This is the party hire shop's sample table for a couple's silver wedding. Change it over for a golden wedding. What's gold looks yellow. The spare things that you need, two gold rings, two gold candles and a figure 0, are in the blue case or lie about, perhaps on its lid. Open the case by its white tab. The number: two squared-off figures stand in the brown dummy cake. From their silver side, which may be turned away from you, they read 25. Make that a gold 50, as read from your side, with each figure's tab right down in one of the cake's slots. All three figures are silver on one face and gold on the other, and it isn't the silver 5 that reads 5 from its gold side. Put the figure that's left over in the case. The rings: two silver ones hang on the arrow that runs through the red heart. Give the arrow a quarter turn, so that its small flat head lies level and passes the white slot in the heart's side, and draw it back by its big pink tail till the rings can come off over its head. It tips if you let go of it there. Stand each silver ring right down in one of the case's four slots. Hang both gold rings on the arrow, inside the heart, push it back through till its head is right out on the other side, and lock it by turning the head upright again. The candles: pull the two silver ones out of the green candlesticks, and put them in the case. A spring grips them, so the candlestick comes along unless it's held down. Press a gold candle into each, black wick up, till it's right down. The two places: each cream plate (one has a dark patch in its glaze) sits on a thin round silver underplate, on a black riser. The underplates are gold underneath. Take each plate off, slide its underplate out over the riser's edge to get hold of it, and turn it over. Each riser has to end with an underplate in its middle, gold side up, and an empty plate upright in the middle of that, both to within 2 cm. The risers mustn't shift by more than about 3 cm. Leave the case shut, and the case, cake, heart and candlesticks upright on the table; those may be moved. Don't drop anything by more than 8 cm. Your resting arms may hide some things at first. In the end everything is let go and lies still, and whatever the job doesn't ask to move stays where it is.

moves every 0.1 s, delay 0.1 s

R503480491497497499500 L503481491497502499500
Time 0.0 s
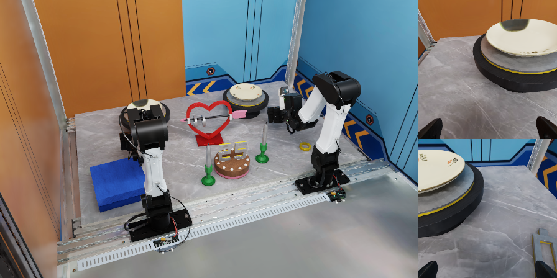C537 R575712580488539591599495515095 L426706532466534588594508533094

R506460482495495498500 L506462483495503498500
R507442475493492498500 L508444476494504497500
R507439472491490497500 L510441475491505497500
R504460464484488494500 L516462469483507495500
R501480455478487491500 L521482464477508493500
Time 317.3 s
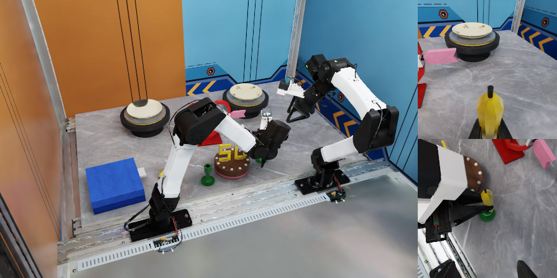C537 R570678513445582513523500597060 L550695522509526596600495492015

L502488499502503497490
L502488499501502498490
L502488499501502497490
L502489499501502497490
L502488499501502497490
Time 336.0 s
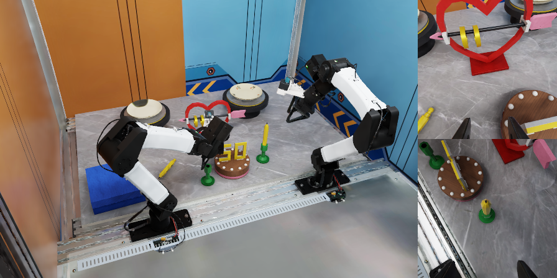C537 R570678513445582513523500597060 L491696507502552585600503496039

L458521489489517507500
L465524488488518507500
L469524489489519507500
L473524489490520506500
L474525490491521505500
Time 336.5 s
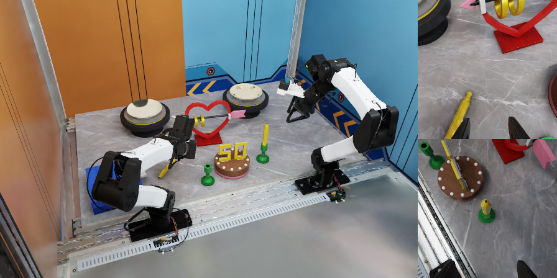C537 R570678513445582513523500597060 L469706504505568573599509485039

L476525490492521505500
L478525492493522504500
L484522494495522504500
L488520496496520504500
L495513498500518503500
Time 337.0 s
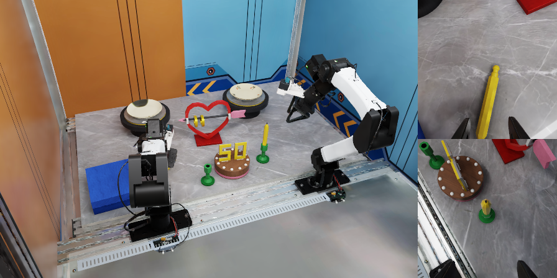C537 R570678513445582513523500597060 L457717501511579560596508473039

L498506500503515503500
L501499502505511502500
L502497503505508502500
L503496503505506501500
L502496503505504501500
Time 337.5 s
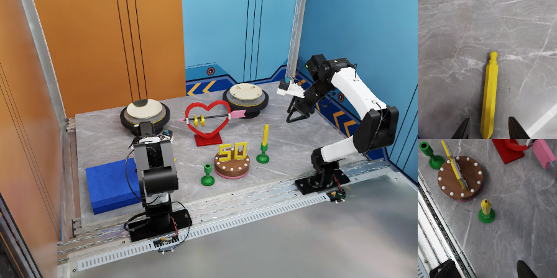C537 R570678513445582513523500597060 L456719500516581557592509462039

L501495504505503501500
L500496504505502501500
L500495504505502501500
L500495504505502501500
L500495504505502501500
L500495504505502501500
L500495504505502501500
L500495504505502500500
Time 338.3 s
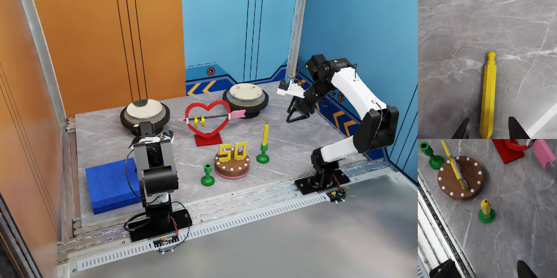C537 R570678513445582513523500597060 L456719500516580557592509461039

L500496503504501500500
L500497502503501500500
L501498502
L501498502
L500498502
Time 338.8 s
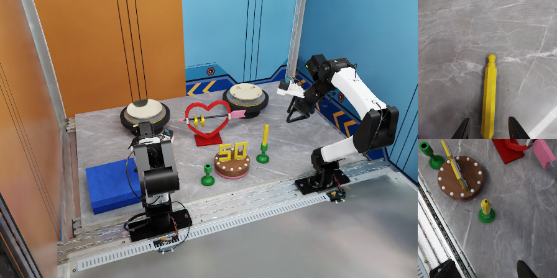C537 R570678513445582513523500597060 L456718501517579559591510460039

L500498501
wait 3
L501504506499501500500
L502508512496503499500
L504515515493504499500
L504514519492504499500
L505511521494504499500
L503506523497503500500
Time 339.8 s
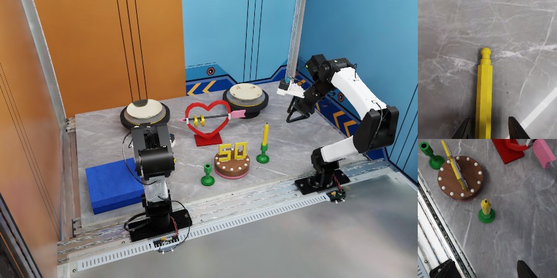C537 R570678513445582513523500597060 L458727503521585547590502456039

L502504518498502500500
L502503514498502500500
L501499511
L501498509
L501498506
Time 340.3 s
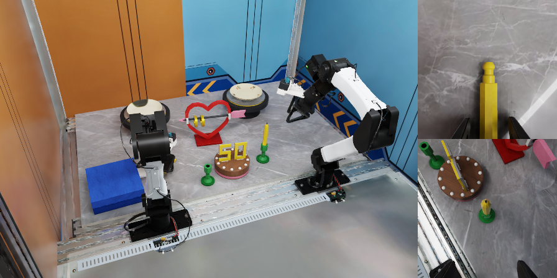C537 R570678513445582513523500597060 L458729507523587544589500454039

L501498505
L500498505
L501498505
L501498505
L501498505
L500498505
L500498505
L500498504
L500498504
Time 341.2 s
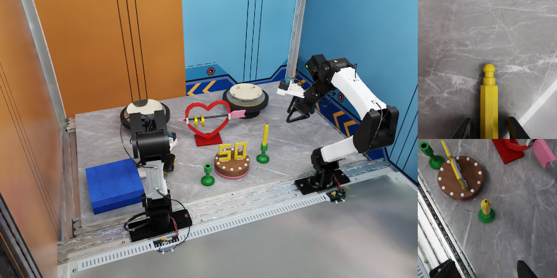C537 R570678513445582513523500597060 L458729507523587544589500454039

L500498504
L500498504
L500498504
L500498504
L500498503
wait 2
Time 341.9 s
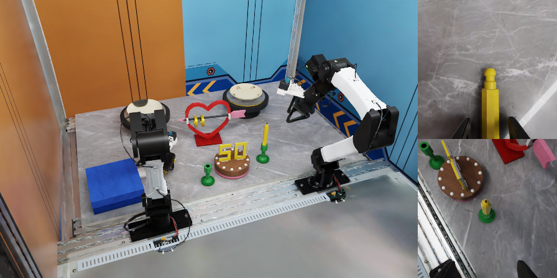C537 R570678513445582513523500597060 L459728508523586545589500454039

hold
hold
L499500499500499501461
L499501499500499501461
L499501499500499500485
L499501499500499500486
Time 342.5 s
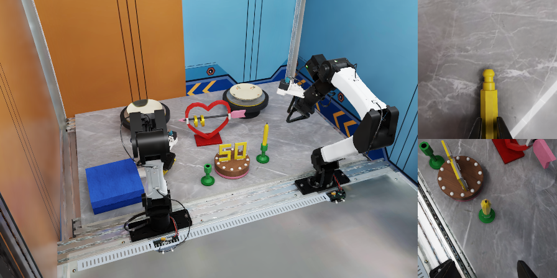C537 R570678513445582513523500597060 L459728508523586545589500453015

L499501499500499500486
L500501499500499500486
L501487498499498499490
L502473497498497497490
L514463492492488484490
L526461485485479472490
L538468474474472461490
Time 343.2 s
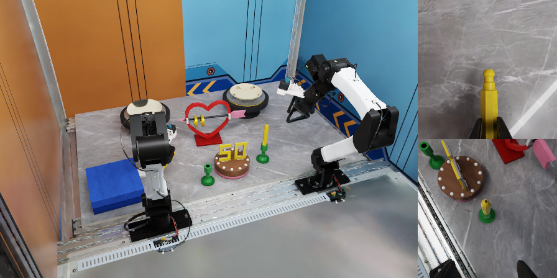C537 R570678513445582513523500597060 L460718510527585545591492460015

L545471468467469456490
L547469466462466456490
L548466467458465456490
L548464467454465458490
L547463468451465459490
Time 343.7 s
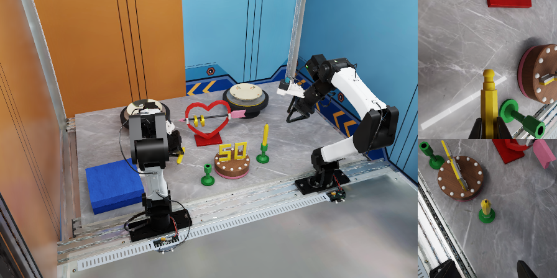C537 R570678513445582513523500597060 L475707502554580528581442508015

L546464468447467462490
L545464468444468464490
L544464469441469467490
L542463469439470469490
L534477476442475476490
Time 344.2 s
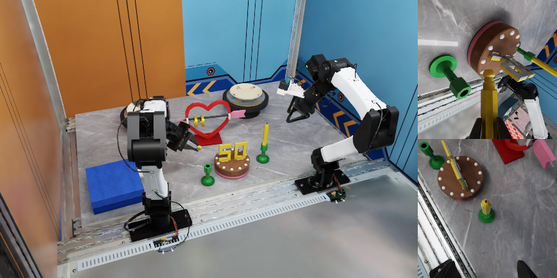C537 R570678513445582513523500597060 L492695493576564509543439567015

L525490483446480482490
L514504488457487489490
L507510490467491493490
L504507490477494495490
L503505490483496496490
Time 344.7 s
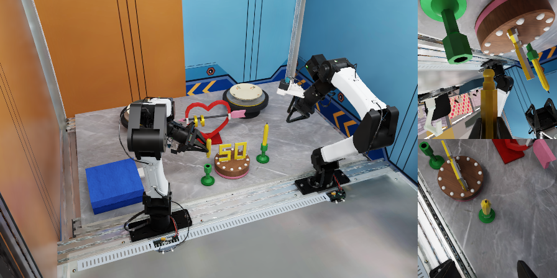C537 R570678513445582513523500597060 L497696490583555495524472593015

L502502489487497497490
L502501489489498497490
L502500488490498497490
L502500488490499497490
L502500488490499497490
L502500488491499497490
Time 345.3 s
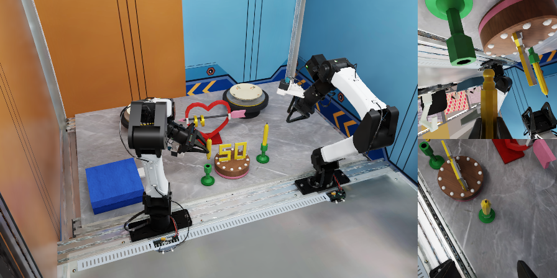C537 R570678513445582513523500597060 L498697490583555494523476594015

L502499489491499497490
L502499489492498497490
L502499489492498497490
L502499489492499497490
L502499489492499497490
L502499489492499497490
L502499489492499497490
L502499489492499498490
L502499489492499498490
L501500490493499498490
L501500491493499498490
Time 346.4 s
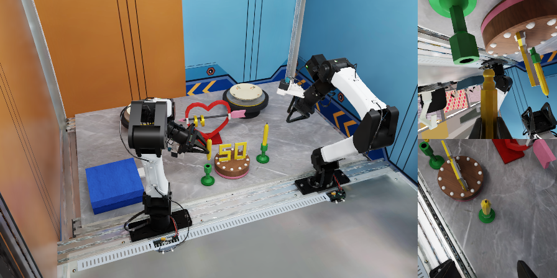C537 R570678513445582513523500597060 L498696489584554493523477595015

L501500491493499498490
L501500491494499498490
L501500492494499498490
L501501492494499498490
L501501492494499498490
L501501491494499498490
L501501491494499498490
L501501491494499499490
L501501492494499499490
L501501492494499499490
L501501492494499499490
L501501492494499499490
L501501492494499499490
L500501492494499499490
L500501492494499499490
L501501493495499499490
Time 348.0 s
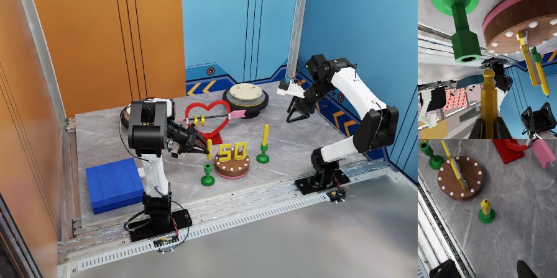C537 R570678513445582513523500597060 L498696489584554492523478595015

L501501493495499499490
L501501494495499499490
L500500494496499499490
L501500494496499498490
L501500494496499498490
L501500494496499499490
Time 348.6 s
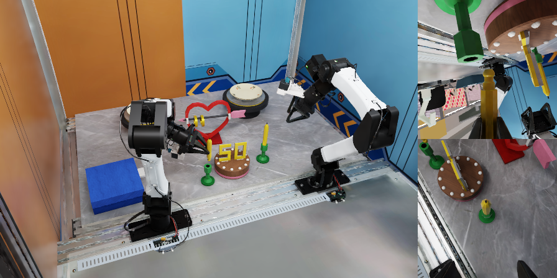C537 R570678513445582513523500597060 L498697488584553492522479595015

L501500495496499499490
L500500495497499499490
L500500495497499499490
L501500495497500499490
L501500495497500499490
L501500495497500499490
L500500495497500499490
L500500495497500499490
L500500495497500499490
L501500495497500499490
L501500495497500499490
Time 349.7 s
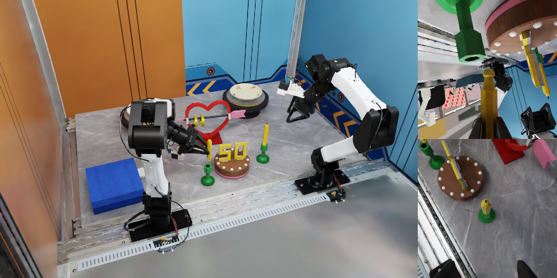C537 R570678513445582513523500597060 L498697488584553492522480596015

L501500495
L501500496
L501500496
L500500496
L500500496
L499502494496499499490
L499504492495499499490
L498507491495498499490
L498506492495498499490
L498503495497498499490
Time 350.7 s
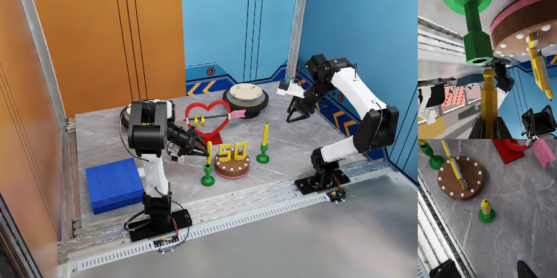C537 R570678513445582513523500597060 L498698486584553490522484596015

L498500498
L499499498
L499499498
L499499498
L499499498
L499499498
L499499498
L499499498
L499499498
L500499498
L500499498
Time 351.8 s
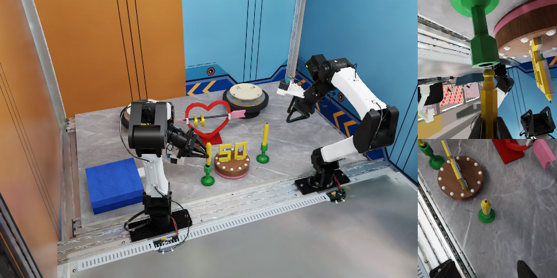C537 R570678513445582513523500597060 L497699486585552490520485597015

L500499498
L500498499
L500498499
L500498499
L500498499
L500498499
L500498499
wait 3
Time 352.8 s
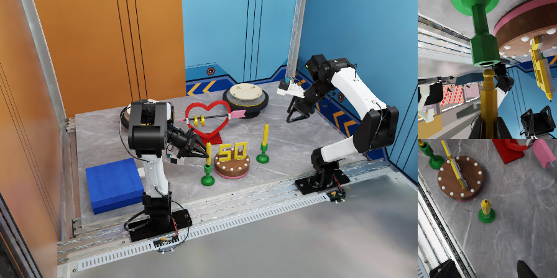C537 R570678513445582513523500597060 L497698485585552490520485597015

hold
L500502501498500500490
L499505502496500500490
L499507503495500500490
L499509504494500500490
L500510505494500500490
L500509505495500500490
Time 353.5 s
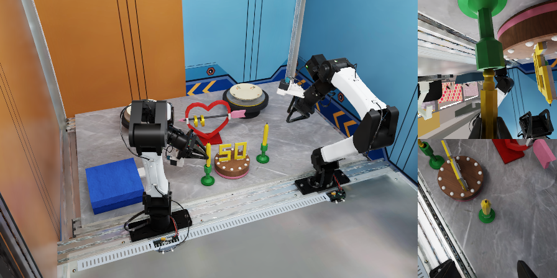C537 R570678513445582513523500597060 L497700485585551488520490598015

L499510505496501502490
L498511506497501503490
L497512506497501504490
L496512507498501505490
L496513507499502506490
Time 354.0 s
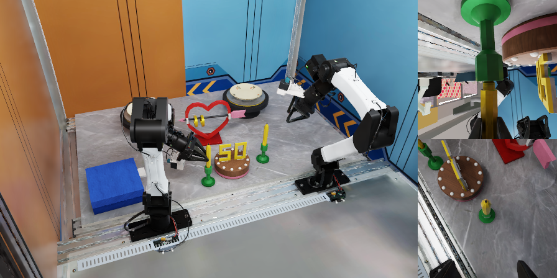C537 R570678513445582513523500597060 L497703486585551485520496598015

L495515507498502506490
L494517507498502507490
L494516507499502507490
L495512506501502506490
L495511506501502506490
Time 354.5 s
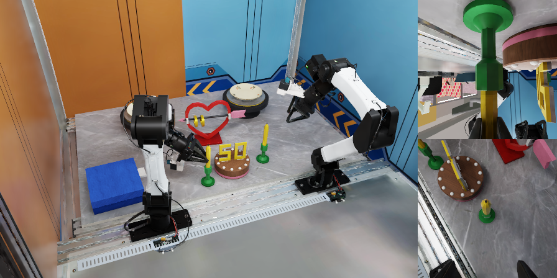C537 R570678513445582513523500597060 L497704486584551483520499598015

L495511505501502506490
L495511505501502506490
L495511505501502506490
L495511505501502506490
L495511505501502506490
L495511505502502506490
L496510503502502505490
L496510503502502505490
